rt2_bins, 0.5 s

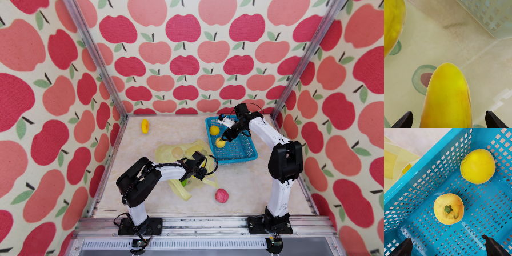R 452 -150 146, 28 36 -89, 78 -63 -1, 78. L 290 20 31, 44 -32 -84, -59 -81 0, 80. Camera -115 58 891, 64 0 -77, -1 -100 -1

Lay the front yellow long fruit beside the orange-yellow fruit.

0 128 128 128 128 128 128 40 129 127 129 127 127 128 37
